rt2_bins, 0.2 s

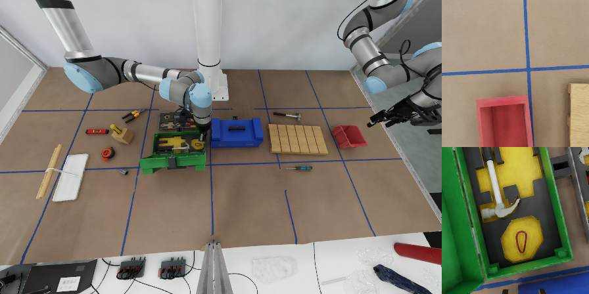R 481 -32 122, -1 0 -100, -98 20 0, 35. L 510 807 241, 3 4 -100, -6 -100 -4, 88. Camera 856 -3 807, -42 7 -91, 6 100 5

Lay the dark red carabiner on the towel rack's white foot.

0 125 116 114 128 128 121 155 128 128 128 128 128 128 0
